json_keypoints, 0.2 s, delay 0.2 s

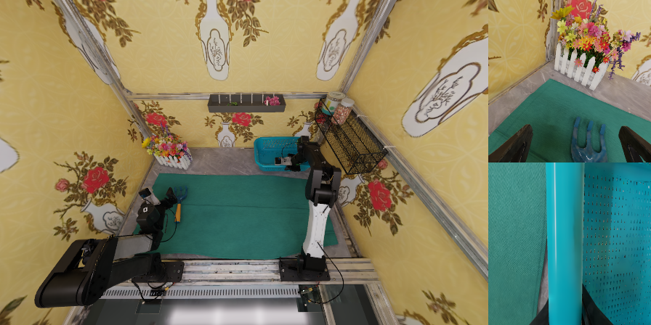R 511 -312 67, 23 32 -92, 97 1 25, 15. L 313 354 128, 94 27 -19, 31 -93 20, 92. Camera -60 -61 805, 64 0 -77, -1 -100 -1
{"right": {"points": [482.8, -350.6, 177.6, 494.0, -312.1, 63.2, 527.5, -311.9, 71.7]}, "left": {"points": [199.7, 321.8, 150.5, 330.2, 302.2, 139.0, 295.5, 406.8, 116.8]}}

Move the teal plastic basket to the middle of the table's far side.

{"right": {"points": [475.2, -337.9, 237.0, 501.2, -299.9, 125.7, 520.3, -300.2, 131.9]}, "left": {"points": [199.7, 321.8, 150.6, 330.2, 302.2, 139.1, 295.6, 406.8, 116.9]}}
